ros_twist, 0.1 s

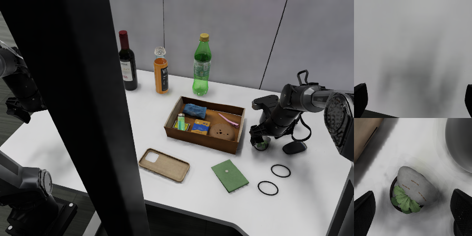R 404 -204 41, 22 14 -97, 55 -84 1, 75. L 211 422 131, 15 8 -99, 23 -97 -4, 99. Camera -183 -91 653, 68 20 -70, 29 -96 0

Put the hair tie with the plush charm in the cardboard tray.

right_twist: {linear: {x: 0.010, y: -0.001, z: -0.039}, angular: {x: 0.00, y: 0.00, z: 0.00}}
right_gripper: {position: 0.075}
left_twist: {linear: {x: 0.000, y: 0.000, z: 0.000}, angular: {x: 0.00, y: 0.00, z: 0.00}}
left_gripper: {position: 0.099}
